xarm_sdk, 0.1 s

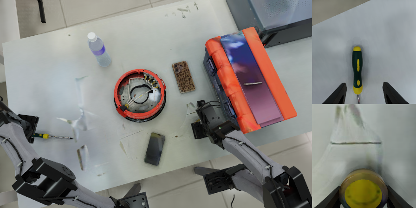R 236 -182 16, 25 -1 -97, -1 -100 1, 66. L 398 514 62, 9 19 -98, 93 -36 1, 58. Camera 153 49 949, 24 -7 -97, -26 -97 0
right.set_servo_cartesian([236.1, -182.1, 16.5, 179.4, -14.6, -0.6])
right.set_gripper_position(614)
left.set_servo_cartesian([398.4, 513.8, 62.2, 179.3, -11.8, 69.1])
left.set_gripper_position(533)

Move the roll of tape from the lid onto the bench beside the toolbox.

right.set_gripper_position(236)
left.set_servo_cartesian([390.9, 518.8, 66.0, 180.4, -10.9, 68.7])
